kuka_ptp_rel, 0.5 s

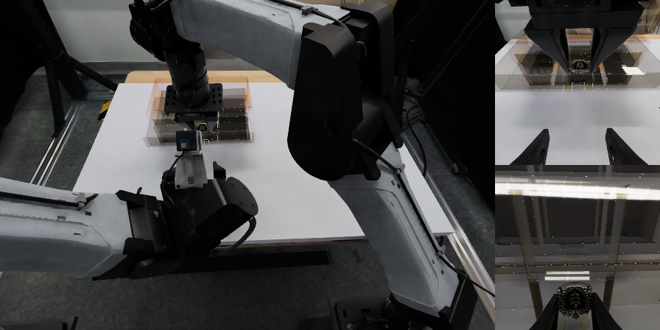R joints 43 140 136 -82 5 42, 365 12 94, 10 -1 -100, 1 -100 1, 33. L joints -69 107 48 7 -61 -47, 271 14 78, 92 3 -38, 2 -100 -2, 57. Camera 8 -51 460, 57 -6 -82, -6 -100 3

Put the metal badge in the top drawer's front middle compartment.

R: PTP_REL {A1 0.03, A2 0.06, A3 -1.15, A4 1.26, A5 0.00, A6 0.03}
R: GRIP(30.1)
L: GRIP(58.1)
